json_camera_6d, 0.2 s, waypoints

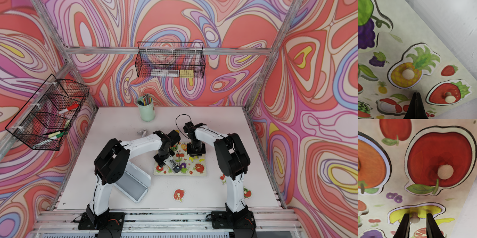R 98 220 957, 4 68 73, 100 -1 -5, 22. L -77 248 931, 0 64 77, -75 51 -42, 0. Camera 895, 0 -65 -76
{"right": {"position": [0.098, 0.220, 0.957], "rotation": [0.024, -0.736, 0.677, 0.999, -0.011, -0.047], "gripper": 0.022}, "left": {"position": [-0.077, 0.248, 0.931], "rotation": [0.661, 0.578, -0.478, -0.750, 0.512, -0.419], "gripper": 0.000}}

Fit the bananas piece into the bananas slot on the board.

{"right": {"position": [0.098, 0.208, 0.928], "rotation": [0.024, -0.728, 0.685, 0.999, -0.005, -0.040], "gripper": 0.023}, "left": {"position": [-0.079, 0.252, 0.933], "rotation": [0.658, 0.577, -0.484, -0.753, 0.500, -0.428], "gripper": 0.000}}
